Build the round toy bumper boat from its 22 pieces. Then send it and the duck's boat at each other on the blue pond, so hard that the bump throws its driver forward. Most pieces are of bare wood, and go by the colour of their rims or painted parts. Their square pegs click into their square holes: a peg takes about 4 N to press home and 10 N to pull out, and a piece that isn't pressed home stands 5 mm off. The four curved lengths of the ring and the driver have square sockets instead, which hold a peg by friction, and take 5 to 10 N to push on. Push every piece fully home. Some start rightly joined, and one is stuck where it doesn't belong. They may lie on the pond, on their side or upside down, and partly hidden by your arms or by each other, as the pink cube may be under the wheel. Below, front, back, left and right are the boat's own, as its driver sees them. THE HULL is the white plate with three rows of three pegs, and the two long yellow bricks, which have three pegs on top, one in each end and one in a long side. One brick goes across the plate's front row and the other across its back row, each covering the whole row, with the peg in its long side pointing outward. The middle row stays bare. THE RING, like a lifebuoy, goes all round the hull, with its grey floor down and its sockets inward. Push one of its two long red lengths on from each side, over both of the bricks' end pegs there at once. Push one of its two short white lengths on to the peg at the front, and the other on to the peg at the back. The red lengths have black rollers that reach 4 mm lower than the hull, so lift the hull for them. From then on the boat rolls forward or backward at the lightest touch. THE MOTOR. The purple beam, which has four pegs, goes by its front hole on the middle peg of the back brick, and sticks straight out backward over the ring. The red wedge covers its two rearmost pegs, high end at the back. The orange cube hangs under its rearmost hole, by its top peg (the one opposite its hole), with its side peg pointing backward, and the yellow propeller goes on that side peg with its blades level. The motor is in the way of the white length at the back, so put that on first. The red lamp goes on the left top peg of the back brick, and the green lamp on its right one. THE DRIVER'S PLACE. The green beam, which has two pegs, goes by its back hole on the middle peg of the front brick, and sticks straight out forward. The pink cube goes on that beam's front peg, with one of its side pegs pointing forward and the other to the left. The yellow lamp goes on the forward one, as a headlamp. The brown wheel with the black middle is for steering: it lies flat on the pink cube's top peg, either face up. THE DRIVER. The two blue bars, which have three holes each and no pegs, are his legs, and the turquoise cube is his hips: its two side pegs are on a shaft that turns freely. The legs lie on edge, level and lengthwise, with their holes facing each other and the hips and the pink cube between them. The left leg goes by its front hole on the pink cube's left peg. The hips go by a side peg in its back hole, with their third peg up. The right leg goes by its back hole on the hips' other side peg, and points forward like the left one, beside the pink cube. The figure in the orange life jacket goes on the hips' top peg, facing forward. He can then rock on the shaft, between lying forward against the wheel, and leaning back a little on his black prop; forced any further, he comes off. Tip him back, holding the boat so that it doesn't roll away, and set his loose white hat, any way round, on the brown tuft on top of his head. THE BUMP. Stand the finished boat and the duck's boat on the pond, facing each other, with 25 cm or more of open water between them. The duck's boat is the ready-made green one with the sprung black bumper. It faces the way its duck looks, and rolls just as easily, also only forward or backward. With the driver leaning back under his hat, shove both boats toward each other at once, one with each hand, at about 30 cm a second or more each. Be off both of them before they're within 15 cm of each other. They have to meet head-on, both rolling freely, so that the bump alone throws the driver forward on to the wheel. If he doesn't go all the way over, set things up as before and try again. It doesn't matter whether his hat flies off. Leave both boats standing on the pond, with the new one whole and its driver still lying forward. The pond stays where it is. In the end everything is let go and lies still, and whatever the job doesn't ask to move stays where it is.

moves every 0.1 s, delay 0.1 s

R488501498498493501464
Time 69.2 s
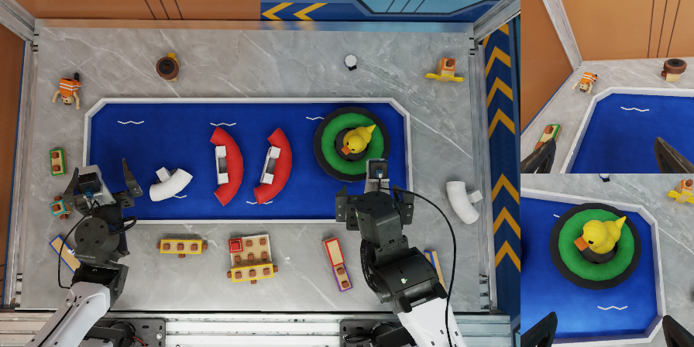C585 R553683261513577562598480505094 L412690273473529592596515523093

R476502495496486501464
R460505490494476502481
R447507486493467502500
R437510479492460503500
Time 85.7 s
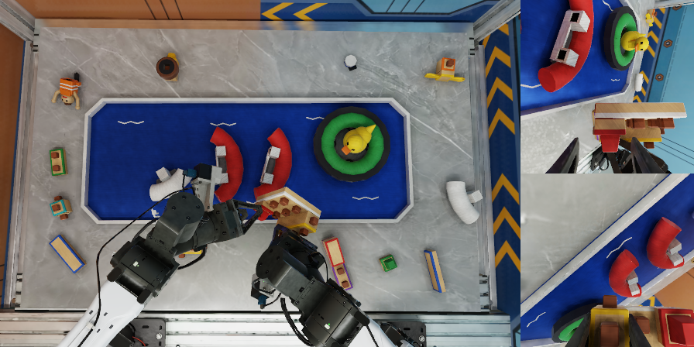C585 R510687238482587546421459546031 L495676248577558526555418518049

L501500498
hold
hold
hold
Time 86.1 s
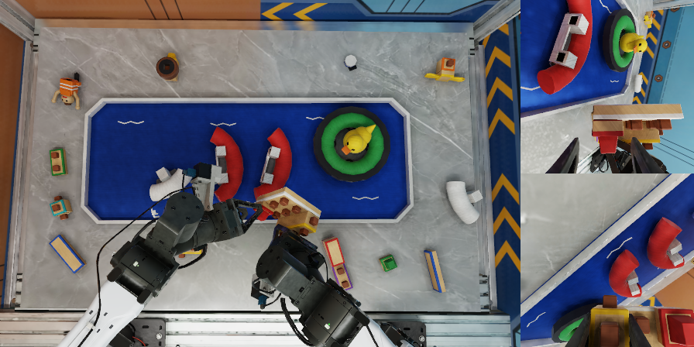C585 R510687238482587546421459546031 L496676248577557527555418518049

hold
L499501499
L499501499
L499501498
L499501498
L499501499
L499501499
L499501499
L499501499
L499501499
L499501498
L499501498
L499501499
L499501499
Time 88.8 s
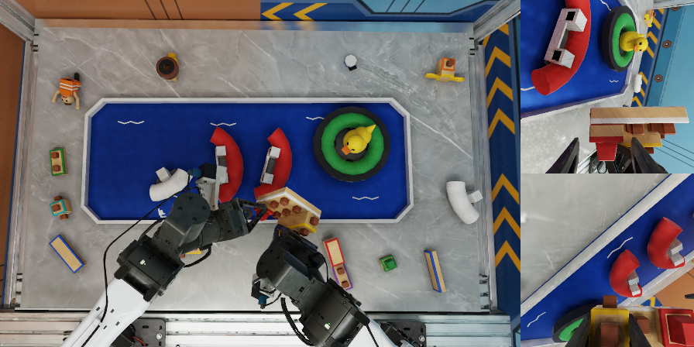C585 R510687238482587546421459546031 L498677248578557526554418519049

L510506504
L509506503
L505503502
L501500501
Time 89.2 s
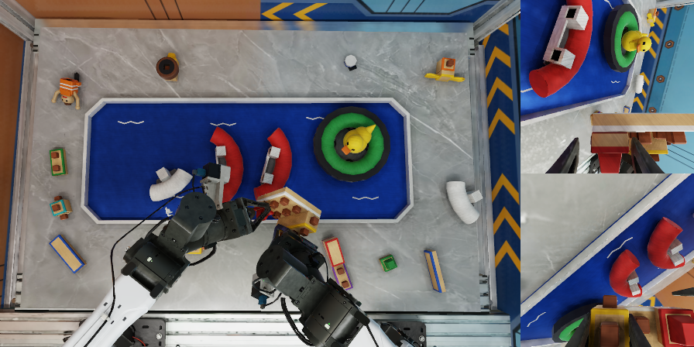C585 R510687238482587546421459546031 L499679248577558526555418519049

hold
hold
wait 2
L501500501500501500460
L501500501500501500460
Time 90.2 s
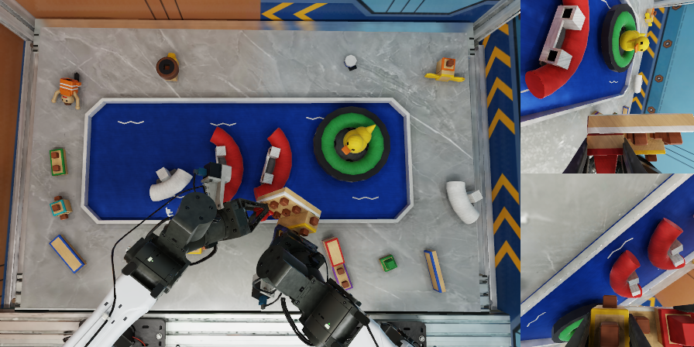C585 R510687238482587546420460545031 L500679249578557526554418519030

L500502500
L500502500
L500502500
L499502500
L500502500
L500502500
L500502500
L500502500
L500502500
L500502500
L500502500
L500502500
L500502500
L500502500
L499502500
L499502499
L499502499
L499502499
L499502499
L499502499
L499502499
L499502499
L499502499
L499502499
L499502499
R504501503501502498490 L501501493498503500490
R509501506502504497490 L503501489497504499490
R509501507502505497490 L503501488497504499490
R512502509503506496490 L503501485496505499490
R515502510503507495490 L503501483495506498490
R517503512504508494490 L504500481494507498490
R518503512504509494490 L504500480494507498490
R520503514504510493490 L505500477493508498490
R523503515505511493490 L505500474492509497490
R524504516505512492490 L506499473492510497490
R524504516505511492490 L506499473492510497490
R524503516505511492490 L506499473492510497490
R524504516505511492490 L506499474492510497490
R524504516505511492490 L506499474492510497490
R524504516505511492490 L506498474492510497490
R524504516505511492490 L506498474492510497490
R524504516505511492490 L506499474492510497490
R524504516505511492490 L506499474492510497490
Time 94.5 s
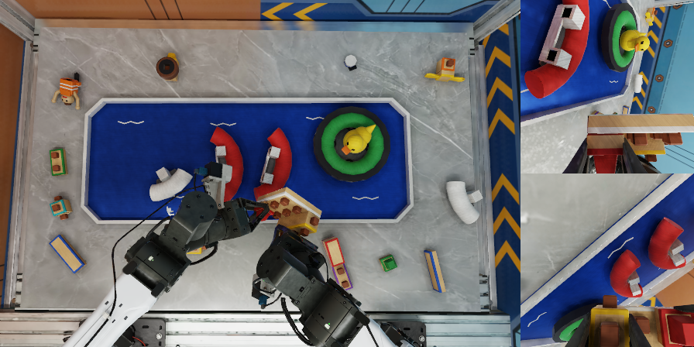C585 R511687238483587546421460546031 L500679249578557525554418519030

R526504517506512492490 L507498471492511496490
R528504518506513491490 L507498469491511496490
R530504519506514490490 L507498467491512496490
R532505520507515490490 L508497465490513496490
R532504520507515490490 L508498465490513496490
R532504520507515490490 L508497465490513496490
R532504520507515490490 L508497465490513496490
R532504520507515490490 L508497465490513496490
R532504520507515490490 L508497465490513496490
R532504520507515490490 L508497465490513496490
R532504520507515490490 L508498465490513496490
R532505520507515490490 L508498465490513496490
R534505521507516489490 L508497463489514495490
R536505523508517489490 L509497461489514495490
R538505524508518488490 L509496458488515495490
R539505525508519488490 L509496457487516495490
R539505525508518488490 L509496457488516495490
R539505524508518488490 L509496457488516495490
R539505524508518488490 L509496457488516495490
R539505524508518488490 L509497457488516495490
R539505524508518488490 L509497457488516495490
R539505524508518488490 L509496457488516495490
R539505524508518488490 L509496457488516495490
R539505524508518488490 L509496457488515495490
R541505525509519487490 L509496455487516495490
R543505526509520486490 L510496453486517494490
R545505528510521486490 L510495451486518494490
R547505528510522485490 L510495448485519494490
R547506528510522485490 L510495448485519494490
R547506528510522485490 L510495449485519494490
R547505528510521485490 L510495449485519494490
R547505528510521485490 L510495449485519494490
R546505528510521485490 L510495449485519494490
R546505528510521485490 L510495449485519494490
R547505528510521485490 L510495449485519494490
R546505528510521485490 L510495449485519494490
R549506529510522485490 L511495446485519493490
R551506530511523484490 L511494444484520493490
R553506531511524483490 L511494442483521493490
R535503519508516488490 L506495458488515495490
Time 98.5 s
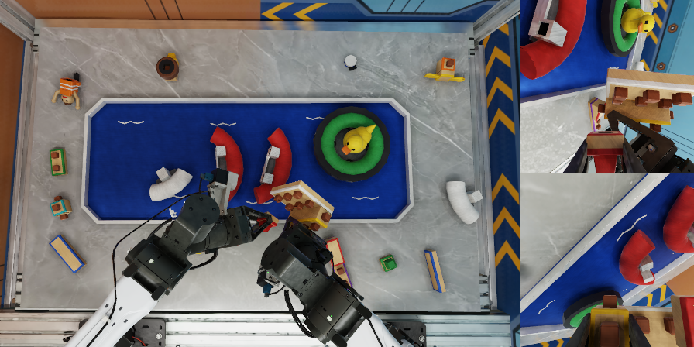C585 R522687246501584555427463557031 L503679238581557508555419522030

R514505504503506493490 L502491477495508495490
R507507499500502495490 L502490486499505495490
R504508497498500496490 L502489491501504495490
R503509497498500496490 L501489493501503495490
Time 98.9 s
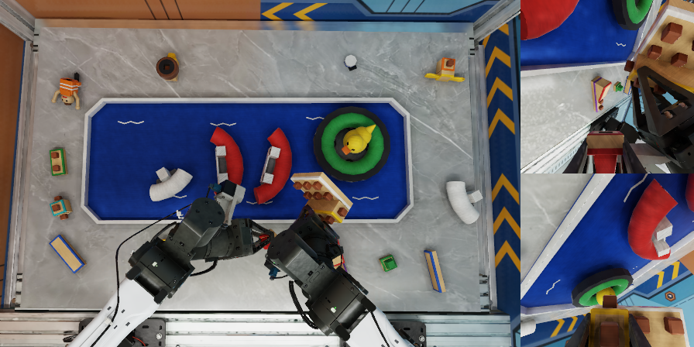C585 R525686248506581558429463559031 L503680234582557501556420524030

R502509496497500496490 L501489493501503495490
R502509496497499496490 L501489494502503495490
R502509496497499496490 L501489494502503495490
R502509496497499497490 L502489494502502495490
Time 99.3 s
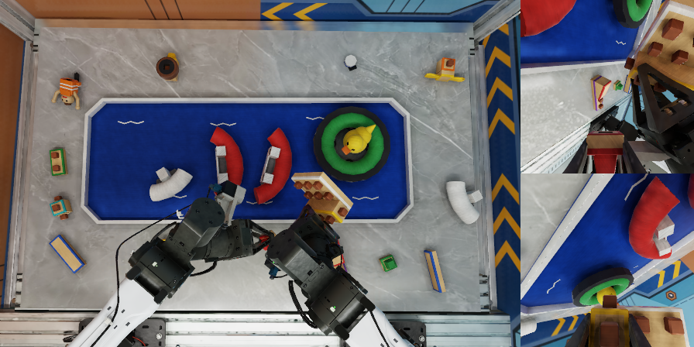C585 R525686248507581558429463560031 L503679234582557500555420524030

R502508496497499497490 L502489494502502496490
R502508496497499497490 L501489494502502496490
R502509496497499497490 L501489495502502495490
R502509496497499497490 L501489496502502495490
R501508496497499497490 L501488496502502495490
R501509496497499497490 L502488495502502495490
R501508496497499497490 L502488494503502495490
R502509496497499497490 L502488495502502495490
R502509496497499497490 L501488495502502495490
R502508496497499497490 L501488496502502495490
R501508496498499497490 L502488495502502495490
R501508496498499497490 L502488495502502495490
R502509496497499497490 L502488495502502495490
R502508496497499497490 L502488495502502495490
R502508496497499497490 L502488495503502495490
R501508496497499497490 L502489496502502496490
R501508496497499497490 L502491497502502496490
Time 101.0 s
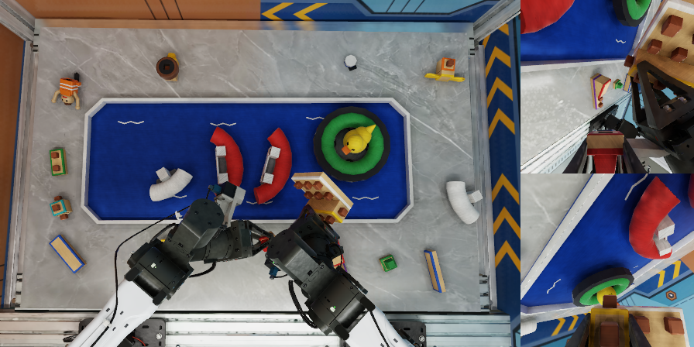C585 R525686248507581558429463560031 L503679233582557500555420524030

R502509496497499497490 L502491498502502496490
R502508496497499497490 L502491498502502496490
R502503487498499497490 L495491506501501497490
R502498477499500498490 L487491514501501498490
R499494471500504502490 L477482527505497501490
R499491469501509507490 L472473537510495503490
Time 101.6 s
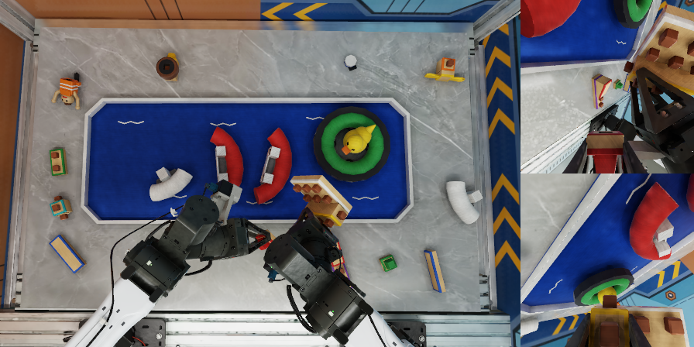C585 R524685244506580559429462559031 L499678237582557502555420525030

R494500480502521516490 L468464539514493506490
R488509489503531524490 L464461538517491509490
R484515495503539530490 L463463532517490510490
R480517497504543534490 L464464526517491510490
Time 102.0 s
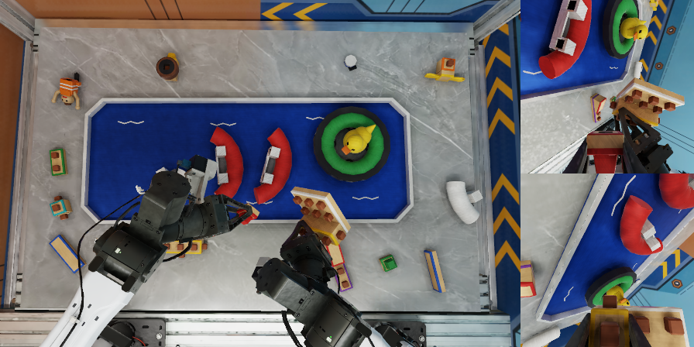C585 R520684240504579561454447571031 L489667250578561517557421520030

R478516498505544538490 L470470518514493509490
R476512499506545541490 L476475513511494507490
R475510499506545542490 L487486506507497504490
R475512498505545543490 L495492502504499502490
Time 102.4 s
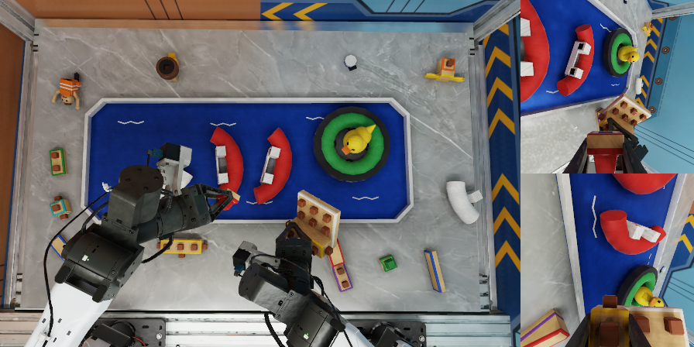C585 R514688239502577563500437577031 L483662254572564527562423517030

R475512497505545543490 L499493501504500501490
R474510497505545544490 L499492502504500500490
R474510497505544545490 L500491503504500500490
R474510496505544545490 L500491503504500499490
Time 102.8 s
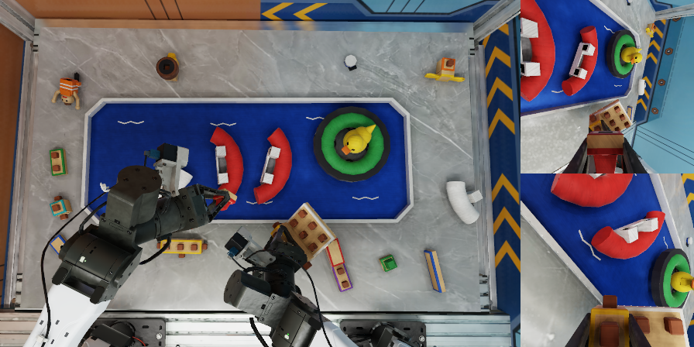C585 R505693237499575566561448559031 L482662254571565527563424517030

R475510495505543545490 L500491503504500499490
R477511495504542544490 L500490504504500499490
R482514495503537539490 L501490503505500499490
R487517495502533533490 L501490503505500499490
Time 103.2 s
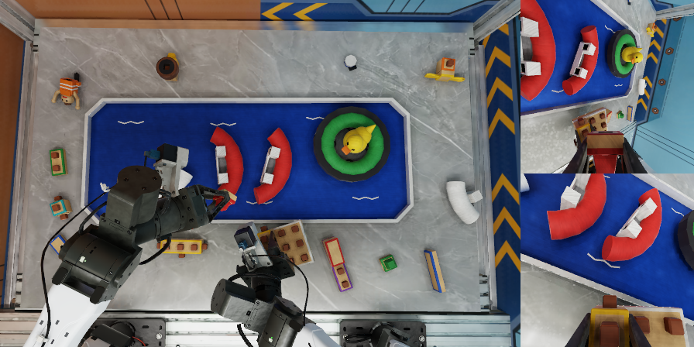C585 R498697235497572570594479526031 L482662254571565526563424517030

R492519496502524523490 L501490504505500499490
R497523497502516514490 L500490504505500499490
R501517499501509506490 L500490504505500499490
R503510500500505502490 L501490504505500499490
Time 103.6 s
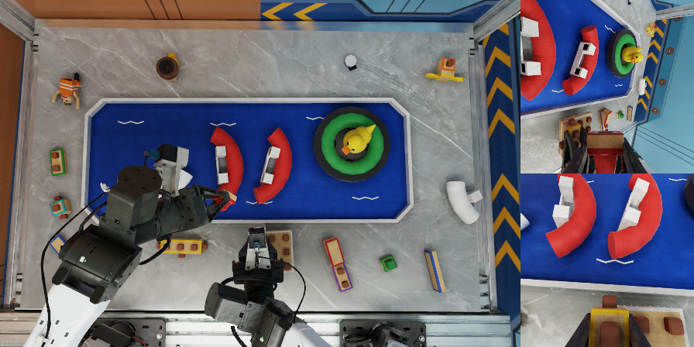C585 R495701234496570571600499506031 L482662254571565526563424517030

R502505500 L501490504505500499490
R503505500 L501490504504500499490
R503505499 L501490504504500499490
R502505499501499497490 L501490504505500499490
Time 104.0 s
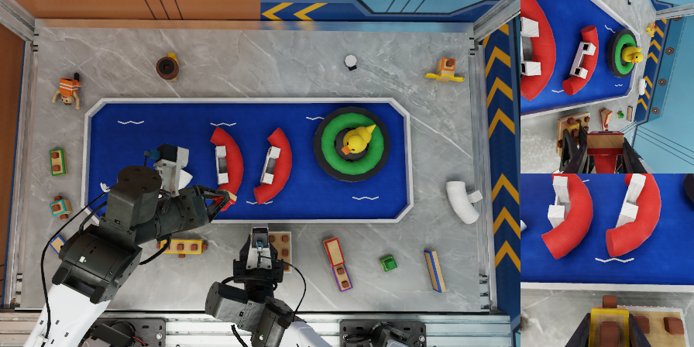C585 R495701234496570571600502504031 L482662254571565526563424517030

R503505499501499497490 L501490504505500499490
R503505499500499496490 L501490504505500499490
R504505499500500496490 L501490504505500499490
R504505499500499496490 L500490504505500499490
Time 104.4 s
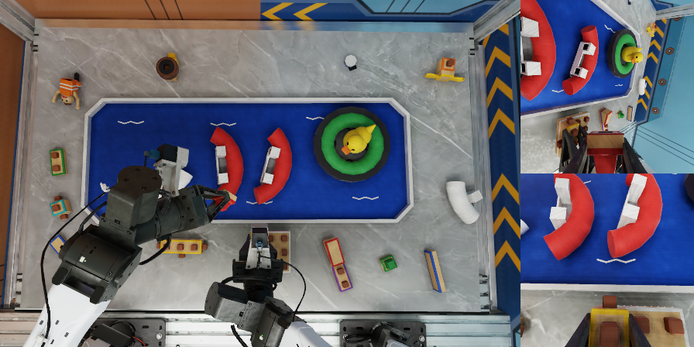C585 R495701235495570572600503504031 L481662254571565526563424517030

R504506498500499496490 L500490504504500499490
R504506499500499496490 L501490504504500499490
R504506498500499496490 L501491503504500499490
R504505498500499496490 L501492503503500499490
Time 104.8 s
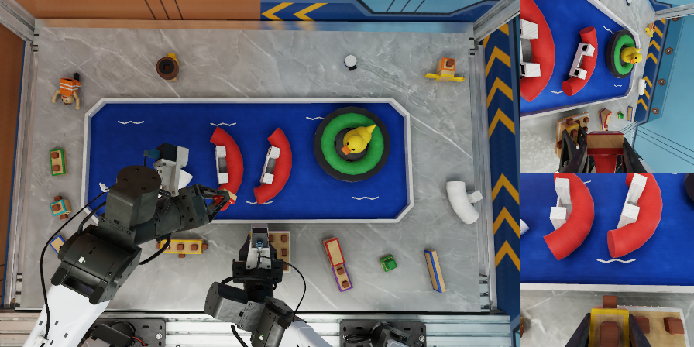C585 R495701235495570572600503504031 L482662254571565527563424516030

R504505498500499496490 L500493502503500499490
R504506499500499496490 L500493502503500499490
R504506499500499496490 L501494502503500499490
R504506498500499496490 L501494502503500499490
R504506498500499496490 L500494502503499499490
R504506498500499496490 L500493502503499499490
R504506498500499496490 L500493502503500499490
R504506498500499496490 L500493502503500499490
R505506499500499496490 L501493502503500499490
R505506499500499496490 L501493502503500499490
R504506498500499496490 L501493502503500499490
R504506498500499496490 L500493502503500499490
R504506498500499496490 L500493502503500499490
R505511498500499495490 L501493502503500499490
R506515498501499494490 L501493502
R506516498501499494490 L501493502
R506518498500499494490 L500493502
R505517498500499494490 L500493502
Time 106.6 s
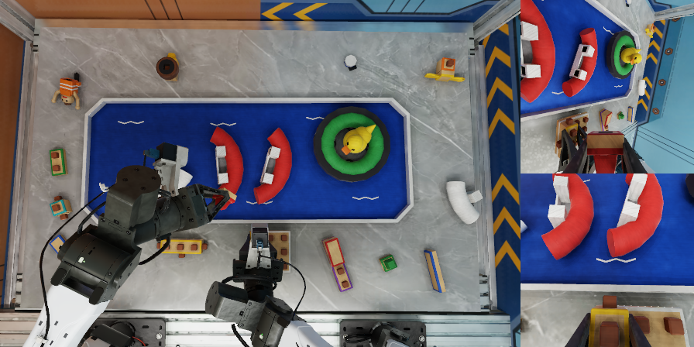C585 R495702235495569572600502504031 L481662254571565527564424516030

R505514499501499495490 L501494502
R506515498500499494490 L501494502
R507516498500499494490 L501495502
R507515498500499494490 L500495502
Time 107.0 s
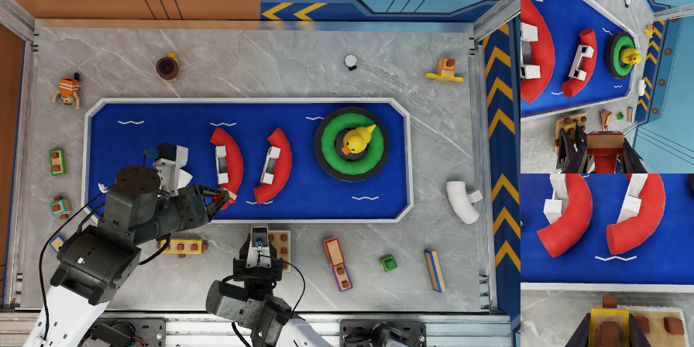C585 R495704235495570572600502504031 L481661254571565528563424516030

R507511499500500495490 L500495502
R506508499500500496490 L500495501
R506507500500500496490 L501495501
R505507499500500495490 L501495501
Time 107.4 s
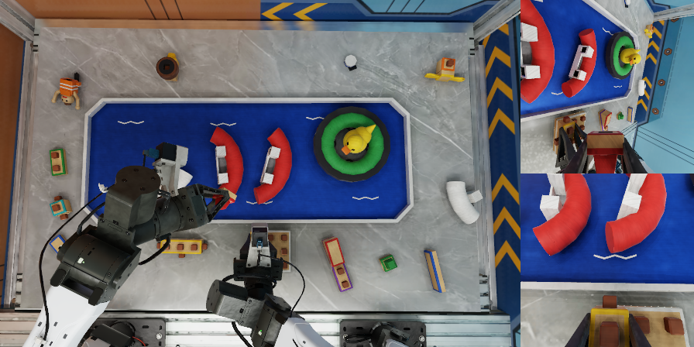C585 R495705235496570572600502504031 L481661255571565528563424515030

R505507498500500495490 L501495501
R505507498500499495490 L500495502
R505507499500500495490 L500495502
R505507499500500495490 L500495502
R505507499500499495490 L501495501
R505507499500500495490 L501495501
R505507499500499495490 L501495501
R505507498500499495490 L500496501
R505507498500499495490 L500496501
R505507498500499495490 L500496501
R505507498500499495490 L500497501
R505507499500500495490 L501497501
R505507499500500495490 L501497501
R505507499500499495490 L501497501
R505507498500499495490 L500497501
R505507498500499495490 L500497501
R505507498500499495490 L500497501
R505507499500500495490 L500497501
R505507499500500495490 L500497501
R505506499500500495490 L500498501
R505505499500500496490 L500498500
R505504499500500496490 L501498500
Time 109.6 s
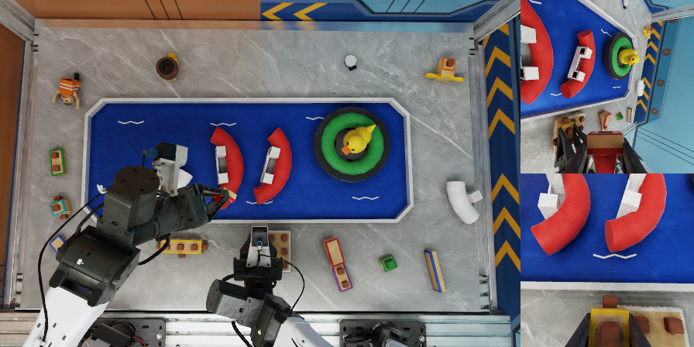C585 R495706235496570571600501504031 L482661255571564529563424515030

R505504499500500496490 L501498500
R505504499500500496523 L500498500
R505504499500500496523 L500498501
R505504499500500496521
R504505499499499496500 L500498500
R503505498499499497500
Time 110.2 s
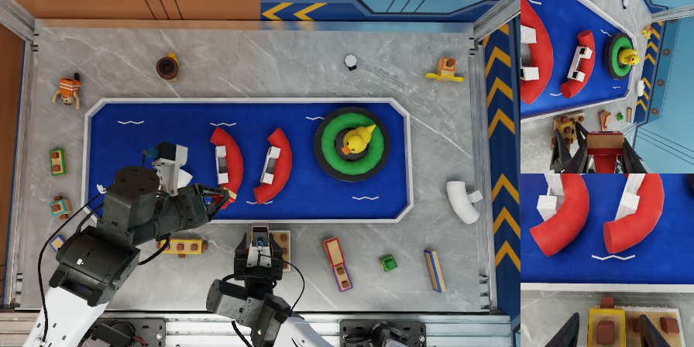C585 R496705235497569572600500504053 L482660255571564529563424515030

R502505498
R500494491500499499500 L498498498507503502490
R498483485500500501500 L496497495514507505490
R501472482498500502500 L496502490522513513490
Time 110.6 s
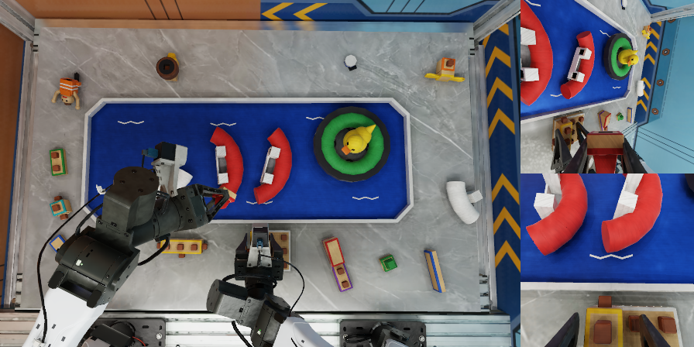C585 R496706233499570572600498504053 L481659255571563531564424509030

R503460484497501505500 L497510486526518520490
R522451504495504503500 L501523481528523528490
R538450520493506500500 L502531480528526534490
R553452527490506497500 L503538481528529539490
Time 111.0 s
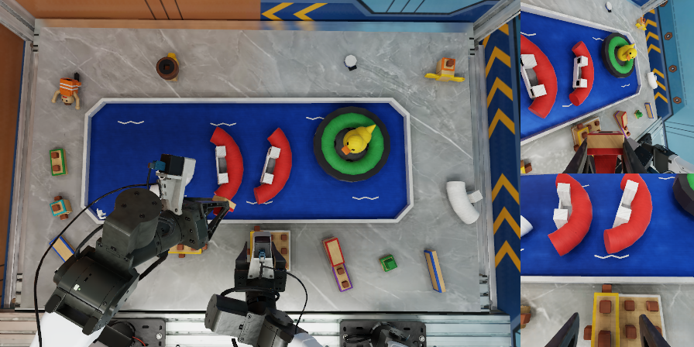C585 R498694232497570572600502502053 L482659250566566535574436479030

R560454525489504496500 L502541483527530541490
R560456512488500496500 L501542484527531543490
R558458504488498497500 L499542484526532544490
R552464497489497498500 L499540485525532545490
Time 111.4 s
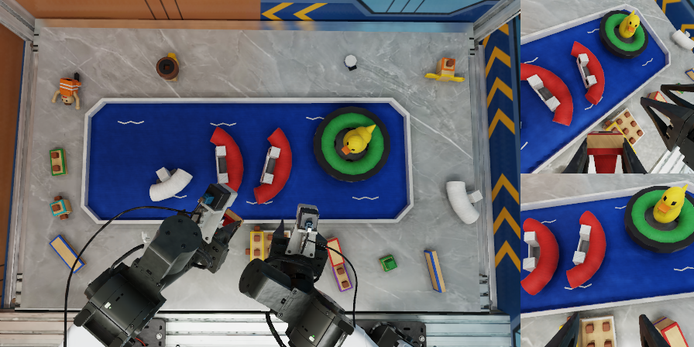C585 R520676244507574567599501489053 L486667242552576539575482436030

R546469493490496498500 L498540487524533545490
R534479489491495499500 L497539488524533546490
R524484488492495500500 L495538488523533546490
R510493490494495500500 L496535489523534546490
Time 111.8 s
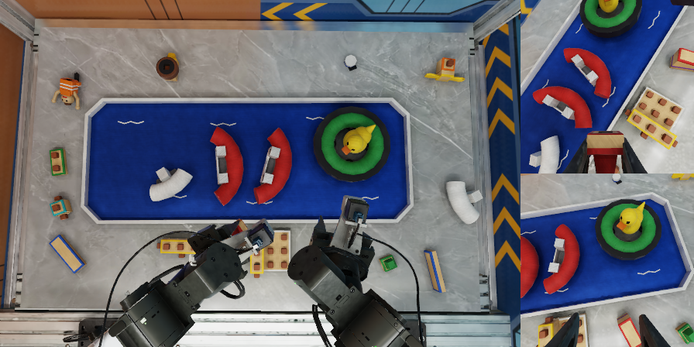C585 R533667244510577563599498486053 L488673238539581544551521417030

R500499492496495501500 L497533490523534546490
R495501495497496502500 L498531492523534546490
R495500496498496503500 L499529492522534545490
R495500496498497503500 L499528493521535545490
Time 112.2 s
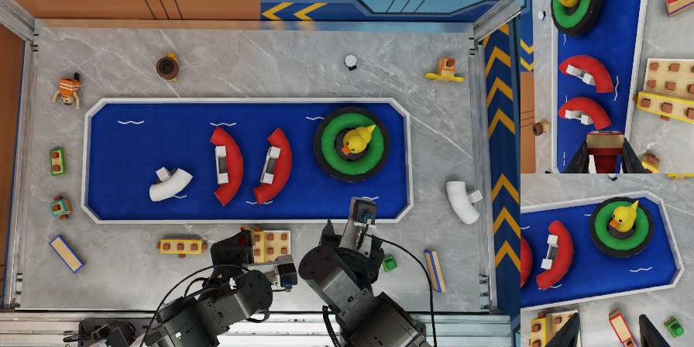C585 R535667243511579561599496488053 L491679234523580555498557418030

R495500496498497503500 L499526494521535546490
R495500496498497503500 L498527494520535547490
R495500496498497503500 L498528494520535547490
R495500496498497503500 L497529496519535548490
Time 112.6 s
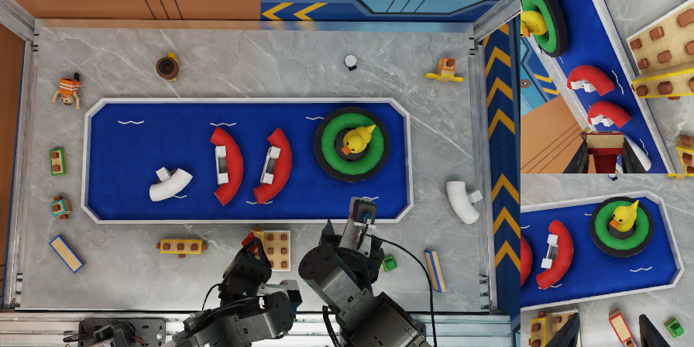C585 R535667243510579561599496488053 L493682232516576563453562437030

R495500496498497503500 L497529496518534548490
R495500496498497503500 L497529498516533548490
R495500496498497503500 L495530498515532548490
R496500497498497502500 L493530500512528543490
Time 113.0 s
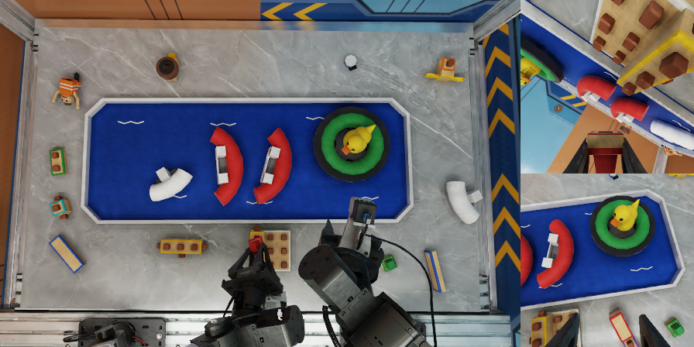C585 R535667243509579560599497489053 L495687231509568573411538475030

R498499498 L491531500510523538490
R499498499 L491530501507516528490
R499498499 L492530500504510520490
R499497499 L491523500502504512490
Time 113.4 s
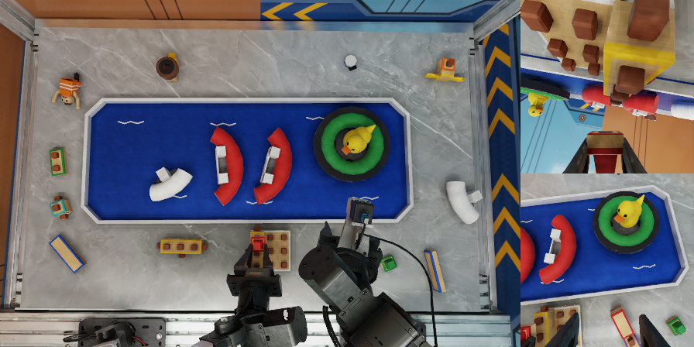C585 R534667242508580559600497491053 L496693231507564576401515497030

R499497500 L492516501500501508490
R500497500 L491512500500499506490
R500497500 L490513500500499507490
R499497500 L490513499500499506490
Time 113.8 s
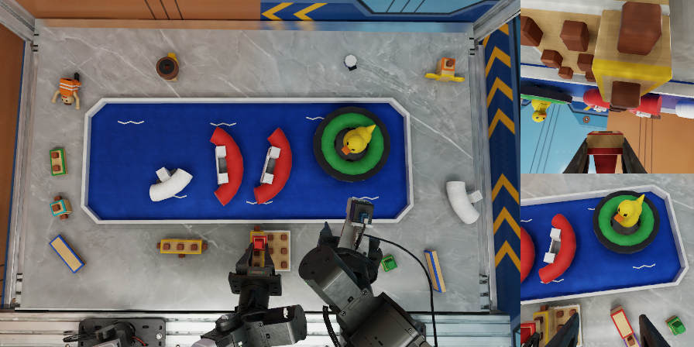C585 R534667242508580559600497491053 L496694231508564577401514499030

R499497500 L490513499500499506490
R500497500 L490513499500499506490
R500497500 L489513499499499507490
R500497500 L488513499499498507490
R499497500 L488513499499498507490
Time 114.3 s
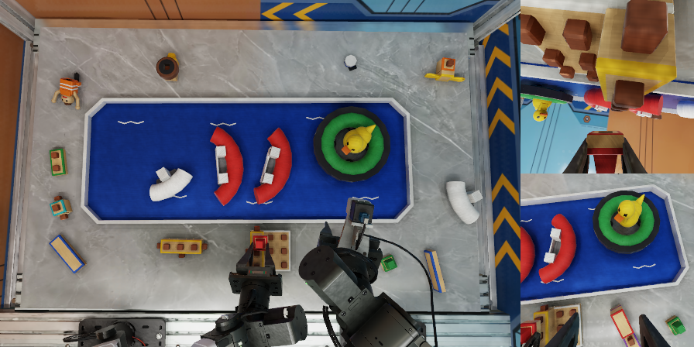C585 R534667242508580559600497491053 L496693231508564577401514499030

R500497500 L489513499499499507490
R499497500 L489513499499499507490
R500497500 L489513499499499507490
R500497500 L489513498499499507490
R500497501 L489513498499499507490
R499497500 L489513498499499507490
R499497500 L489513498499499507490
R499497500 L489513499499499507490
R500497501 L489513499499499507490
R500497501 L490512499500499506490
R499497500 L491510499500499505490
R499497500 L492509499500499505490
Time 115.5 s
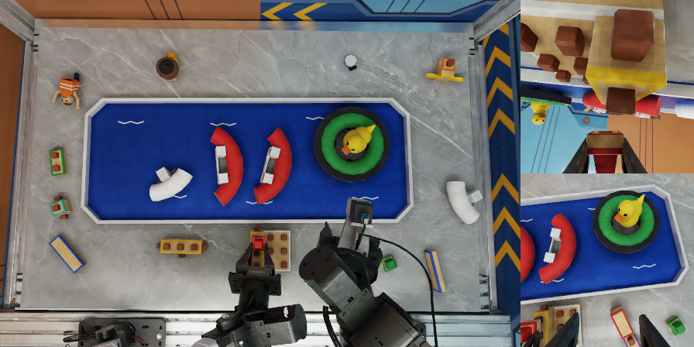C585 R534667242508580559600497491053 L496695231507564576401512499030

R499497500 L492508499500499504490
R500497501 L493508499500499504490
R500497501 L492508500500499504490
R500497501 L492508500500499504490
R499497500 L492508500500499504490
R499497500 L492509502500498504490
R499497500 L490511504501497503490
R499497500 L491510504501497503490
R500497501 L493507505502497502490
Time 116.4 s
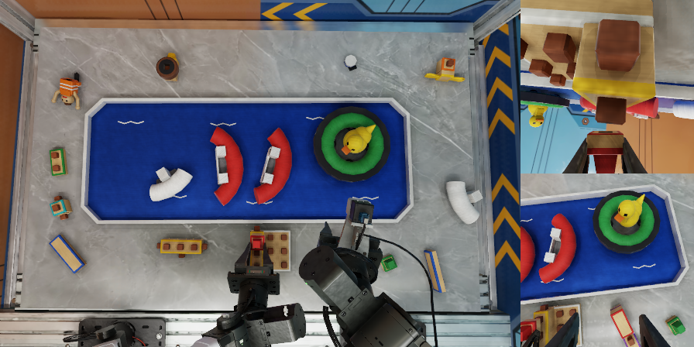C585 R534667242508580559600497491053 L494696231504564577400509498030

R500497501 L497504506502497500490
R499497501 L499501503501498499490
R499498500 L501500501500499499490
R499497501
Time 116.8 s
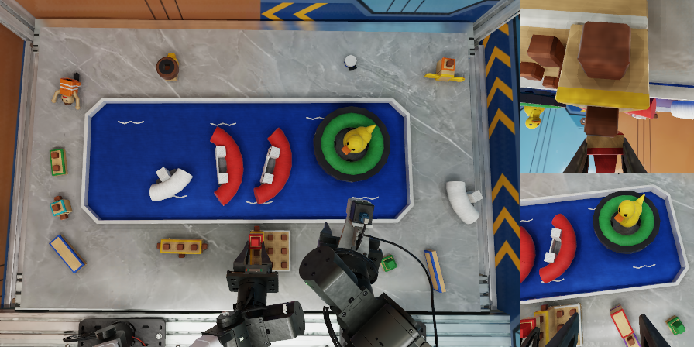C585 R534667242508580559600497491053 L494697232504563577400509497030

R500498501
R500498501
R499497501
R499497500
R499498501
R499498501
R500498501
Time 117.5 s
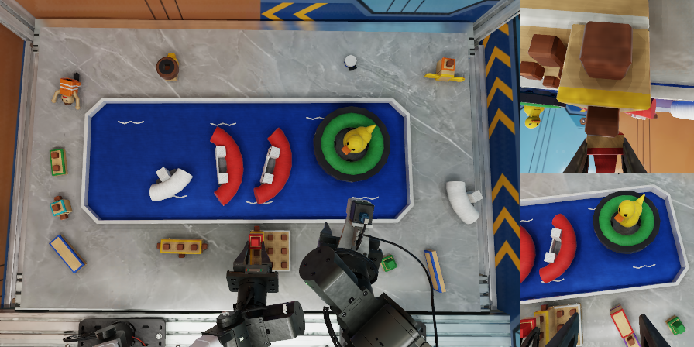C585 R534667242508580559600497491053 L494697232504563577401510497030

R499498501
R499498501
R499498501
R499497500
R499498500
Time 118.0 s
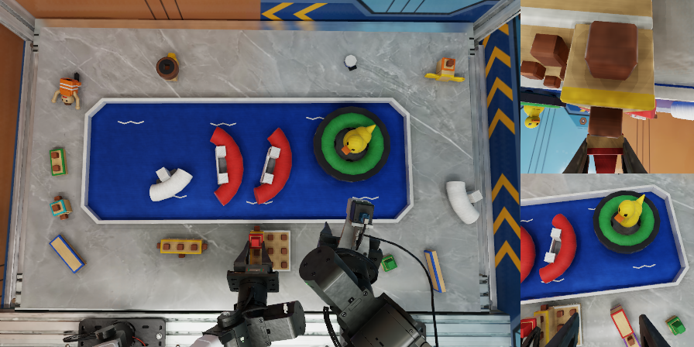C585 R534667242507580559600498491053 L494697232504563577401510497030

R499498501
R500497501
R500498501
R499498501
R499498501
R499498501
R499498501
R499498500
R499498500
R499498501
R500498501
R500498501
R499498501 L500503500501501500490
R499498501 L499506500
R499498501 L499508500502501501490
L498510499
L497510499
L496510498500501502490
